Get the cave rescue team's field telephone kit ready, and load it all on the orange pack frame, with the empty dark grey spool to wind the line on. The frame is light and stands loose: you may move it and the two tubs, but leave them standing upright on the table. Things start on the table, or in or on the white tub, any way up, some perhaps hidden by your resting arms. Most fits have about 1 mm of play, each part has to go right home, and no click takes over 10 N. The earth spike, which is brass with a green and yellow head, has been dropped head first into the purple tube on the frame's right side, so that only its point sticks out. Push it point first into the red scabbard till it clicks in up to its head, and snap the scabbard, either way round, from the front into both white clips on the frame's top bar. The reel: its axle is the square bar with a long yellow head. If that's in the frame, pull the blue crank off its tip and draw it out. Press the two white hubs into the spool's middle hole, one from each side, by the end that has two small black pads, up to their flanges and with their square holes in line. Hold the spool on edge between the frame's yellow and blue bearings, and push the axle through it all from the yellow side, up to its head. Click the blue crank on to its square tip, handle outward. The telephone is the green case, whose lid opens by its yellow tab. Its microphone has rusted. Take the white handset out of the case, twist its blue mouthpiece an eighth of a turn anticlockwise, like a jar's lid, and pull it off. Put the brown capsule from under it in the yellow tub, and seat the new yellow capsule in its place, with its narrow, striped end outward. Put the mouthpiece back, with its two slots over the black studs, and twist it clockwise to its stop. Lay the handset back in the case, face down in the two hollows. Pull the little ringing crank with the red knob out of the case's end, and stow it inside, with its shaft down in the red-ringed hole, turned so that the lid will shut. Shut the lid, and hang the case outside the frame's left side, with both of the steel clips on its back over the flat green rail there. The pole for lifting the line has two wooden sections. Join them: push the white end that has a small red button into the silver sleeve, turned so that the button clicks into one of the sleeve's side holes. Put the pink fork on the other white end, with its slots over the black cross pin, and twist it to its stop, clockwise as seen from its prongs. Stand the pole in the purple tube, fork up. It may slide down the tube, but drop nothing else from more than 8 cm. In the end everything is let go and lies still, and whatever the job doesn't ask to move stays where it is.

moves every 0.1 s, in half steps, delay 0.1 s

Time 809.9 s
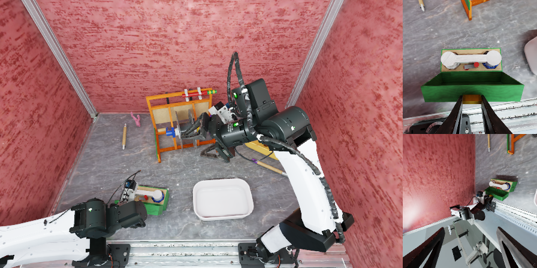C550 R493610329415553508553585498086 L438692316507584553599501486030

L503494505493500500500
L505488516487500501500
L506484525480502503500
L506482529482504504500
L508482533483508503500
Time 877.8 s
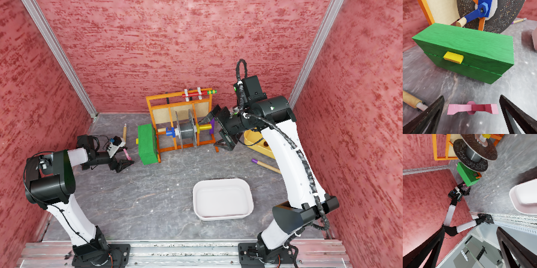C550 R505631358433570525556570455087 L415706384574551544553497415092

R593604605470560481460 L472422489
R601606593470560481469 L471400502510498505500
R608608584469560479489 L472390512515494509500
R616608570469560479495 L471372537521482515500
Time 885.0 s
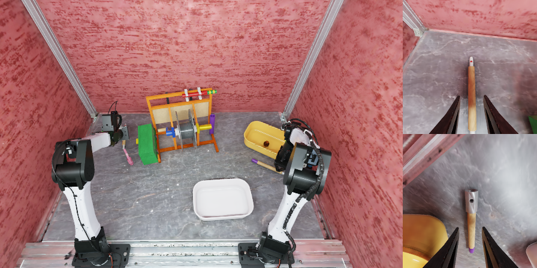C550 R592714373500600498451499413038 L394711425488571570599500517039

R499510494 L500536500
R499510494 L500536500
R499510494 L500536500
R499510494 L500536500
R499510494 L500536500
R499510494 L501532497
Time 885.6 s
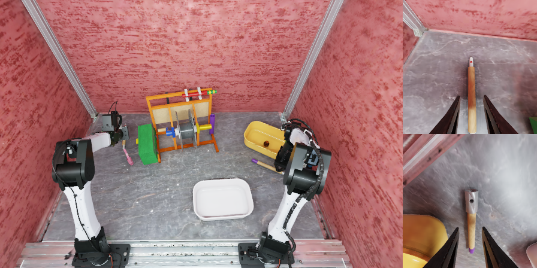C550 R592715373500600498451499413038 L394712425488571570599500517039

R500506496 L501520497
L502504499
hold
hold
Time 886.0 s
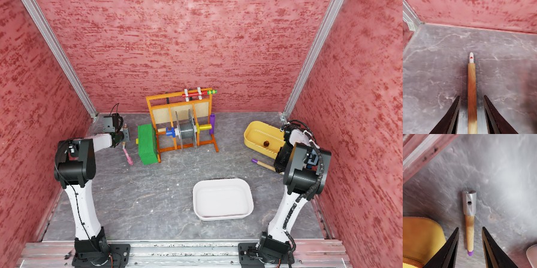C550 R591716372500600498451498413038 L394715425488572568598501517039

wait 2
R500508500 L499506503
R500514500 L499514506
R500520500 L498520508
R501516502 L499518506
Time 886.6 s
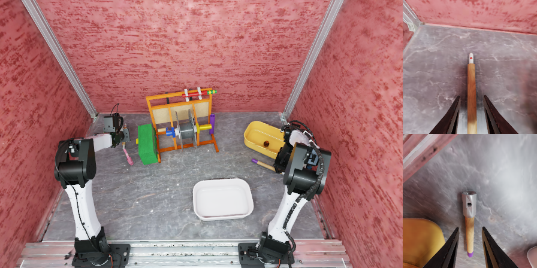C550 R592717372500600498451498413038 L394716425488572568599501517039

R501516502 L499516506
R501518502 L497512507
R500522500 L498514508
R501522502 L498516508
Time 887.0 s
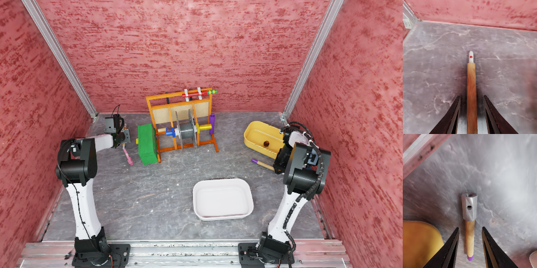C550 R592719372500600498451499413038 L394718426488572568599501517039

R501516502 L498514504
R501510502 L498508504
R501506502
R500506500
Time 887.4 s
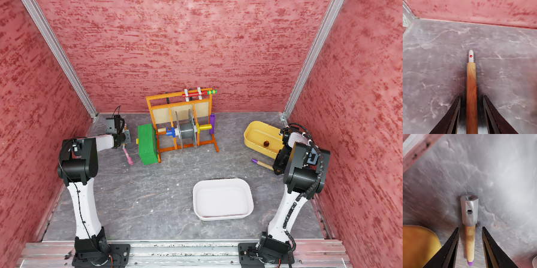C550 R592720372500600498451499413038 L394720426488572568599501517039

R500504500
R500504500
R500504500
R500504500
R500504500
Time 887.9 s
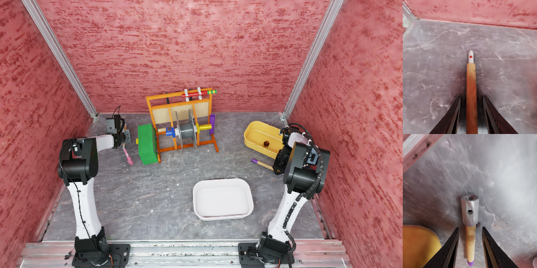C550 R592721372500600498451499413038 L394720427488572568599501517039

R500504500
R500504500
hold
hold
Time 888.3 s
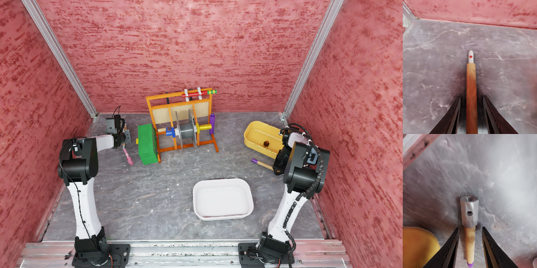C550 R592721372500600498451498413038 L394720427488572568599501517039

hold
hold
R499498503500502500468 L500500500500500500468
R498498501500502500468 L500500500500500500468
R498498501500502500485 L500500500500500500486
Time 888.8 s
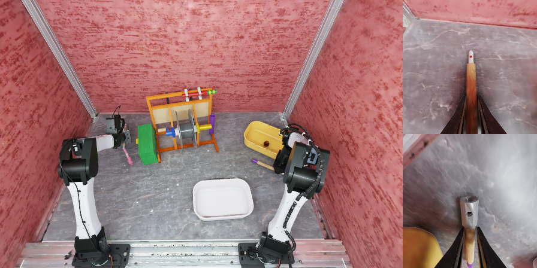C550 R592721372500600498451498413018 L394720427488572568599501517018

R499498503500502500492 L502500499500502500492
R498498501500502500492 L502500499500500500492
R498498501500502500492 L502500499500500500492
hold
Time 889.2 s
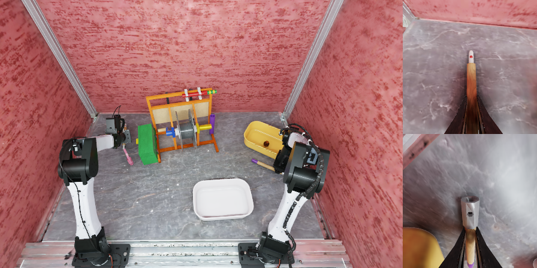C550 R592721372500600498451498413015 L394720427488572568598501517015

hold
R498480501 L499480498
R499460503 L499462498
R500442504 L499444498
R501426506 L499426498
R499422503 L501414497
R499418498 L501402497
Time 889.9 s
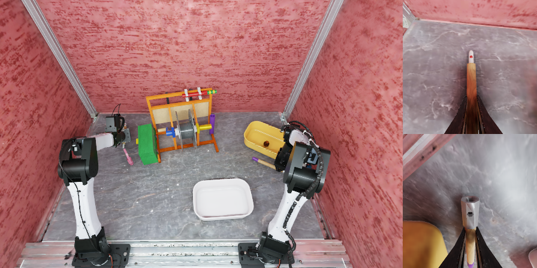C550 R592717372500600496451497413015 L394719427488574567598501517015

R499430498 L501414497
R500444500508500498490 L501436494
R500456500508500498490 L501458490
R501464502508502498490 L501468490
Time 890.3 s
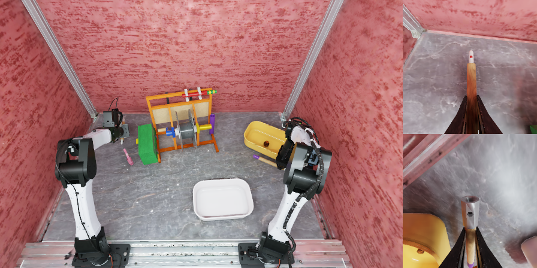C550 R592712372499600495451496413016 L394711428488572568598501517015

R501466502508502498490 L501466490
R502464503508502498490 L500464493
R502466503508500498490 L500464493
R502466503508500498490 L501464494
R500466504508500498490 L501464494
R500466504508502498490 L501464494
R500464504508502498490 L501464494
R500466504508502498490 L501464494
R500466504508500498490 L500464493
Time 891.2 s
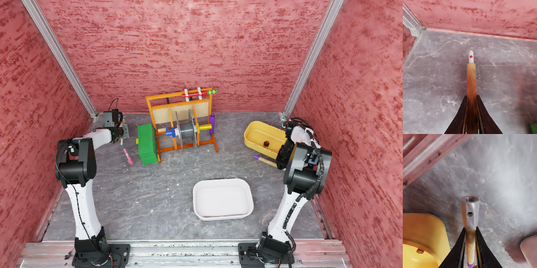C550 R592712372499600495451495413016 L394712427488573567598501517016

R501466506508500498490 L500464496
R501466506508500498490 L501470497
R501466506508500498490 L501484497
R501466506508502498490 L500492496
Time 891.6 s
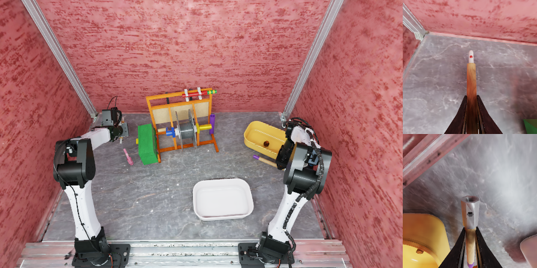C550 R592712371499600495451495413016 L394708427488572568598501517016

R501466506510502496490 L500490496
R501468506510502496490 L501490497
R501470506508500498490 L501490497
R501476506506500499490 L501490497
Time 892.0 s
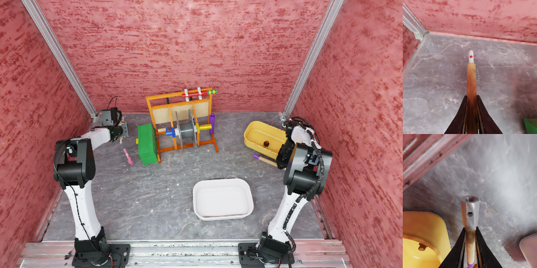C550 R592710372499600496451496413016 L394708427488573568598501517016

R502478503506500499490 L499490498
R501478506506502499490 L501490497
R501478506506502499490 L501490497
R501478506506500499490 L501490497
R501478506506500499490 L499490498
R501478506506500499490 L499490498
R501478506506502499490 L501490497
R501478506506502499490 L501490497
R501478506506500499490 L501490497
R501478506506500499490 L501490497
R488466522518480496490 L511450495508498490490
R473456540532458495490 L522410494515496479490
R449438559549428491490 L542368484518494461490
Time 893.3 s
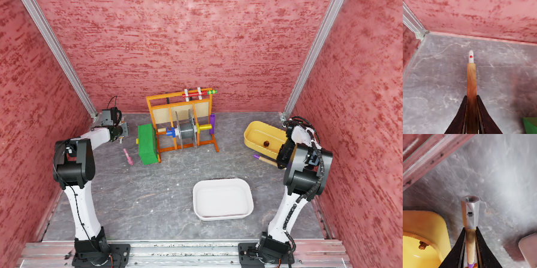C550 R592709372500600497454498411016 L394706427488572568598500518015

R428430574559406489490 L559348471517492447490
R410426583565392484490 L585364448503494432490
R404428589568386482490 L605386431490496419490
R398430586570382476490 L624422408471498410490
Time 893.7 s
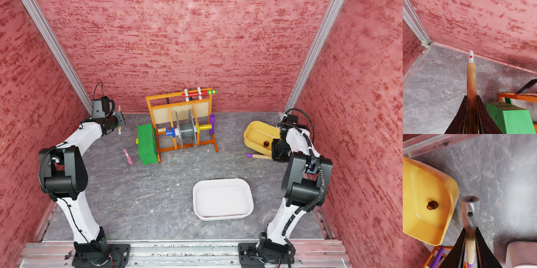C550 R582701379501598521494521402016 L401681423499566575595476522015

R394428584574380471490 L633450388453500404490
R384428578576380467490 L632466370438498407490
R376426574580380465490 L629472358429496407490
R368424567584380460490 L623466349424494410490
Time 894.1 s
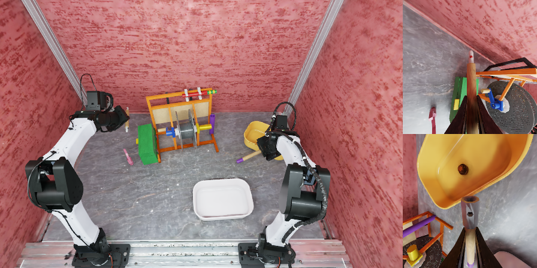C550 R567696386493589545549542424016 L418668408527571565577443530016

R361424560586382461490 L618458344419494414490
R355422547592384458490 L618446348421496421490
R351418537594384459490 L623440352423498428490
R351412521601388459490 L629434358429506433490
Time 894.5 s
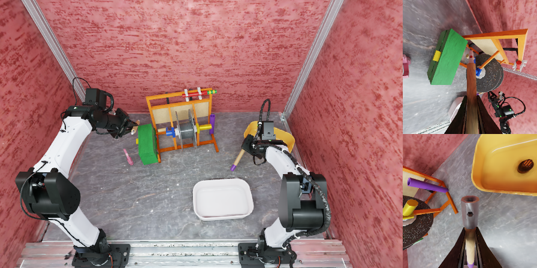C550 R547693389477576561586545476016 L434659389552573544551432552016

R351404509606390459490 L631430366433510440490
R351398490611394460490 L632428375442518447490
R352392476617398461490 L634428382447524452490
R357388458623402464490 L630428383453530458490
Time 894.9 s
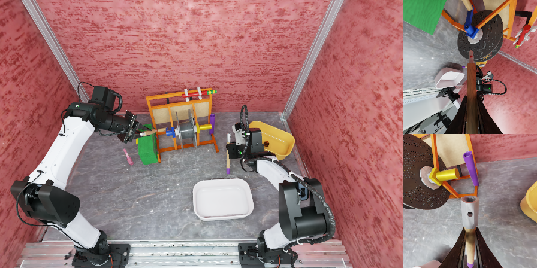C550 R527690387455560567589524538016 L454648371572565523538435565016

R362386444627404467490 L623426383455532462490
R377384433626414472490 L602434391459530467490
R387384426625420478490 L585444398460528473490
R411390431611434486490 L562476434466520479490
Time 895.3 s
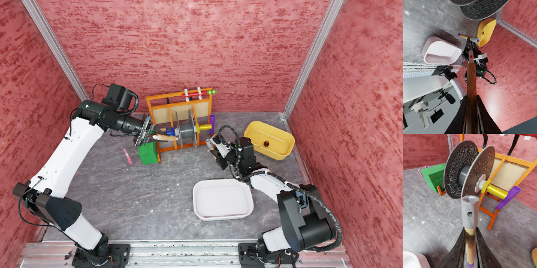C550 R509685377434540564563483576016 L473636355584555503539437568016

R426398437598446492490 L547502462472514484490
R451412458573464497490 L530514484478508490490
R467424473553476503490 L519516493481506493490
R481436484537484508490 L515510493484504493490
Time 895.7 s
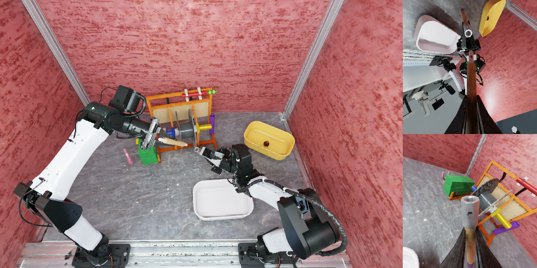C550 R500679370423526558542452578016 L479634350586550495539440570016

R484444486529488508490 L512512493485506495490
R486450485525488510490 L511512491485506495490
R486452485522490510490 L510512489485506495490
R486452485522490510490 L510512489485506495490
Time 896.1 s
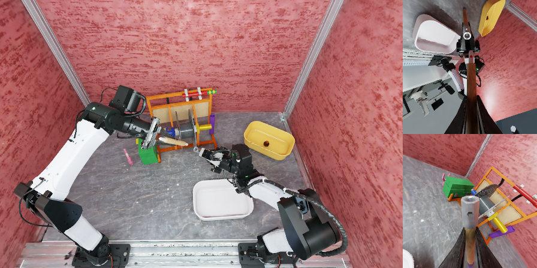C550 R500677370422524557540448576016 L479634350587550495538440570016

R487454487520490509490 L510512489485506495490
R487454487520490509490 L510510489485506495490
R487454487520490509490 L510510489485506495490
R487454487521490511490 L508510490488506496490
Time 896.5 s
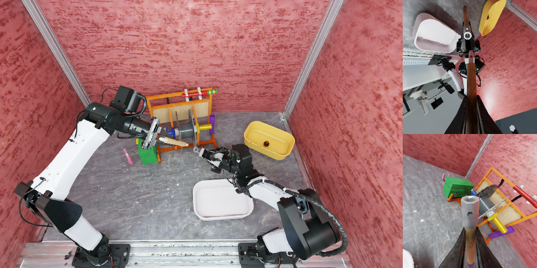C550 R500677370421523557539448575016 L479634350587549494538441571016

R487454487520490509490 L509510492489506497490
R487454487520490509490 L507510493489504497490
R487454487520490509490 L507510493490504499490
R487454487518490510490 L507510493490504499490
R487454487518490510490 L506510494490504499490
R487454487518490510490 L506510494490504499490
R487454487518492510490 L507510496490504499490
R487456487518492510490 L507510496490504499490
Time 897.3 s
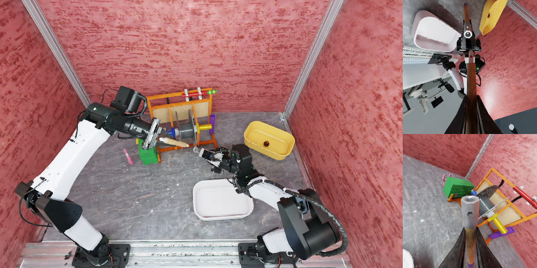C550 R499677369421523557539447575016 L480634349587548493538441571016

R488458488518492510490 L507510496490504499490
R489464490515492509490 L507510496490504499490
R489466490514492508490 L507510496490504499490
R489468490514494508490 L505510497490504499490
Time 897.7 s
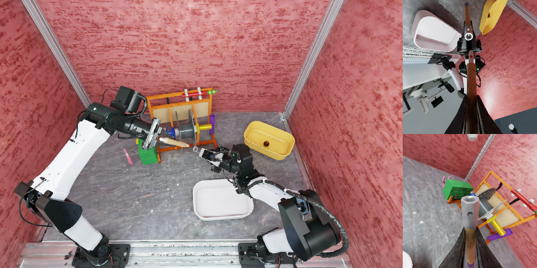C550 R499675369420521557539446575016 L480634349587548493538441571016

R490470492514494508490 L503510498490502499490
R490470492514494508490 L503510501493502500490
R490470492513494506490 L502506499
R492472491511494507490 L500508500
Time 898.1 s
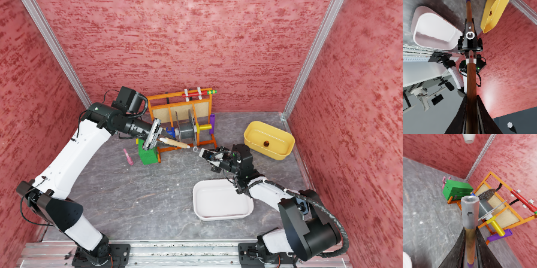C550 R499675369420520557539446574016 L480634349588547491539443572016

R492472491511494507490 L501508502
R492472491511494507490 L501508502
R492472491513494506490 L501508502
R492472491511494507490 L501508502
R493472493511496507490 L501508502
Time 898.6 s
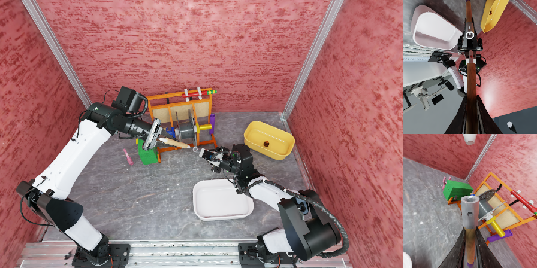C550 R499675369420520556538445574016 L480634349588547491539443572016

R493474493510496505490 L501508502
R494474494510496505490 L501508502
R494476494510496505490 L501508502
R494478494510496505490 L500506500
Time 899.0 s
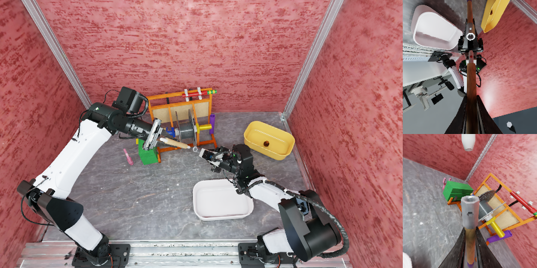C550 R499674369419519556538445574016 L481635349588547490539443573016

R494478494510498505490
R494478494510498505490
R494478494510498505490
R492476495510498505490
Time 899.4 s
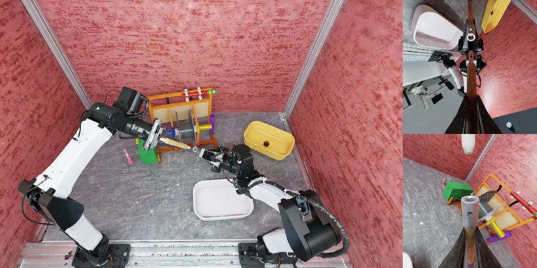C550 R499674369419519556538445574016 L481635349588547490539444573016

R492476495510498505490
R491466494513496506490
R489458493517496508490
R490458492517496508490
R490462492515496509490
R495474496510498505490
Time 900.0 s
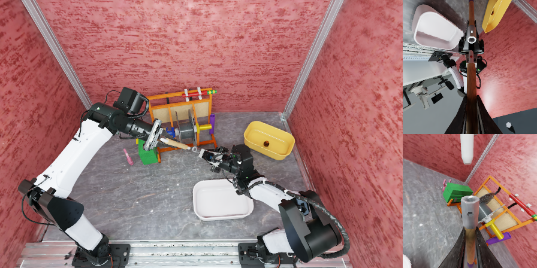C550 R498673368419517556538444573016 L481636349587547489539444573016

R496484498507498503490
R499492498504498502490
R499494498
R499494498
R496494498
R496494498
R495494496
R496494498
R496494498
R496494498
R496492498
R496494498
R496494498
R496494498
R496494498
R496494498
R496496498501498502490 L505504504
R497496499 L507510507500502500490
R497498499499500503490 L511512510
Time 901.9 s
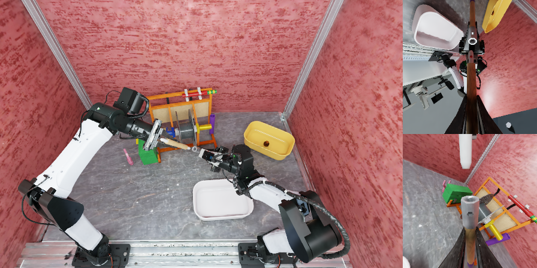C550 R498672368418516555538443573016 L481636349587547489539445573016

R497496499 L513512513502504499490
R496496498498498504490 L517516516
R497494499 L519520516
R497494499 L519516516502504499490
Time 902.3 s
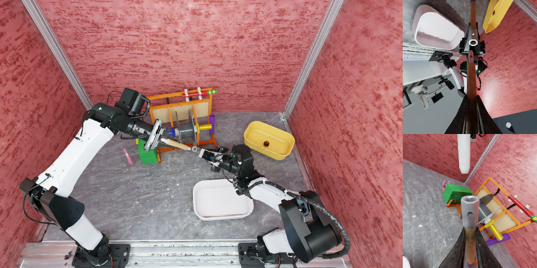C550 R498672368418516555538444573016 L481637349587547488540445573016

R496494498 L517514516
R496494498 L514510515
R497494499 L510506513
R497494499 L511504510
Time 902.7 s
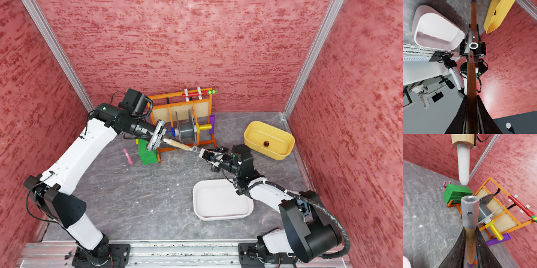C550 R498672368418516555538444573016 L482639350587548487540446574016

R497494499 L510502508
R497494499 L510502508
R497494499 L510504508
R497494499 L508504509
R497494499 L508504509
R497494499 L510504508
R497494499 L508504509
R497494499 L508504509
R497494499 L508504509
R498494501 L510504508
